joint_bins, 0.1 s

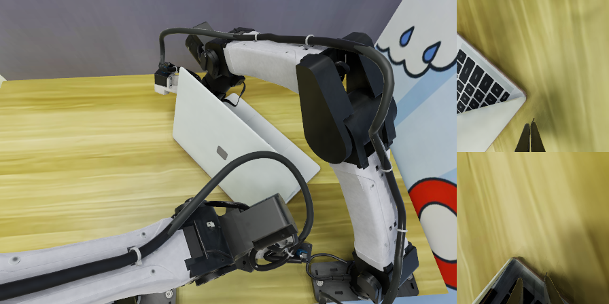R joints 33 135 105 -48 -32 -32, 366 113 30, -14 55 -82, 90 -27 -34, 18. L joints -72 73 34 -27 -6 36, 98 -19 48, 22 -35 -91, -92 24 -31, 0. Camera 7 48 590, 44 -6 -90, -7 -100 3

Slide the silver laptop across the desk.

126 128 128 131 133 128 48 128 128 128 128 128 128 0
